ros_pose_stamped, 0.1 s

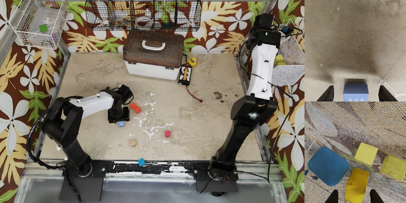R 440 -507 308, 30 -66 -69, -90 -43 2, 42. L 247 158 20, -1 0 -100, 14 -99 0, 54. Camera -134 -34 925, 48 3 -87, 2 -100 -2
right_pose: {position: {x: 0.4395, y: -0.5074, z: 0.3076}, orientation: {x: 0.779, y: -0.489, z: 0.328, w: 0.215}}
right_gripper: {position: 0.0420}
left_pose: {position: {x: 0.2470, y: 0.1585, z: 0.0202}, orientation: {x: -0.997, y: -0.071, z: 0.006, w: 0.001}}
left_gripper: {position: 0.0539}

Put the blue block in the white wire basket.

right_pose: {position: {x: 0.4382, y: -0.5072, z: 0.3106}, orientation: {x: 0.778, y: -0.489, z: 0.330, w: 0.216}}
right_gripper: {position: 0.0426}
left_pose: {position: {x: 0.2469, y: 0.1592, z: 0.0163}, orientation: {x: -0.997, y: -0.072, z: 0.004, w: 0.002}}
left_gripper: {position: 0.0544}
